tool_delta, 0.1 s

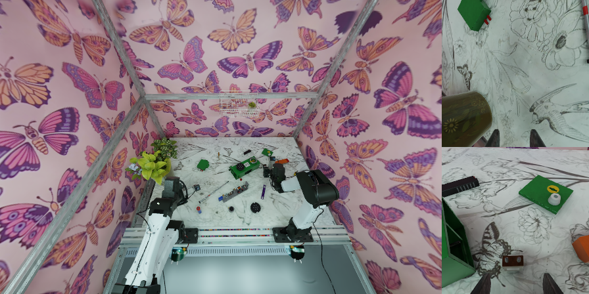R 327 846 528, -5 51 86, 100 -1 6, 47. L -211 745 310, 4 81 59, 35 54 -77, 27. Camera 889, 0 76 65, 100 0 0

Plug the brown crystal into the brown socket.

R501497513503501497501 L500500500500500500501
